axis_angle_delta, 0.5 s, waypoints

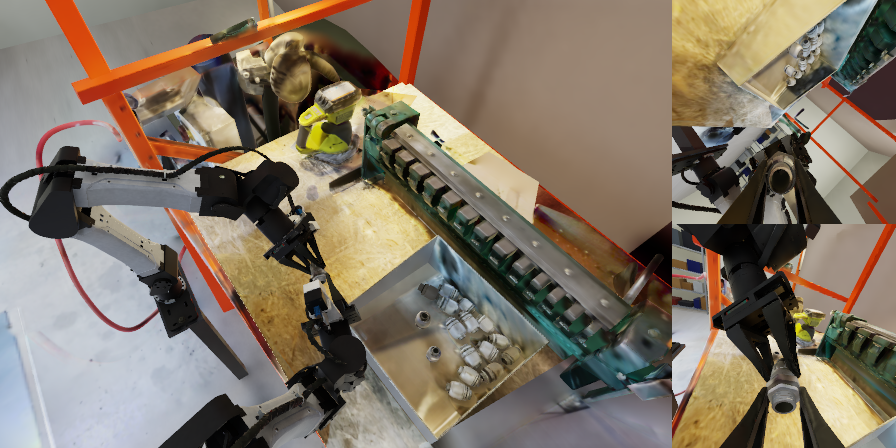R 282 -20 205, 28 96 0, 93 -27 26, 30. L 289 14 206, 30 -80 -52, 70 -18 69, 25. Camera 137 -301 875, 30 47 -83, 85 -52 1

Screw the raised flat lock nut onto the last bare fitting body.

right position: -0.1 0.1 -0.1; rotation: 0.21 0.97 0.07 1.8; gripper: 4.5
left position: 0.1 0.1 -0.1; rotation: 0.86 -0.36 0.37 0.8; gripper: 0.0
